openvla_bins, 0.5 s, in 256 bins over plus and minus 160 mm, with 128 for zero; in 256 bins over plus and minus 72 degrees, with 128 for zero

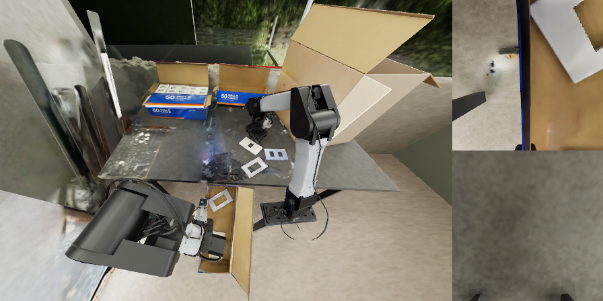R 168 -65 734, 11 52 85, 58 66 -47, 53. L -106 336 597, -2 20 98, 100 8 1, 4. Camera 559, 4 -60 -80

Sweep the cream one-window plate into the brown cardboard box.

73 155 106 128 129 129 142 128 128 128 128 128 128 0
